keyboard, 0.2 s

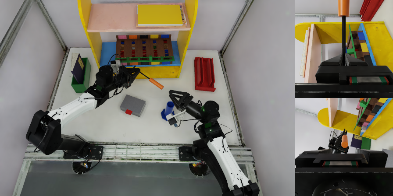R 121 687 406, -78 -4 62, 13 97 22, 50. L -39 683 537, 77 14 62, -11 99 -9, 6. Camera 969, 1 87 49, 100 -1 0

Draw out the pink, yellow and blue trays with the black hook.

R> r2 x1 L> a1 r1 x6
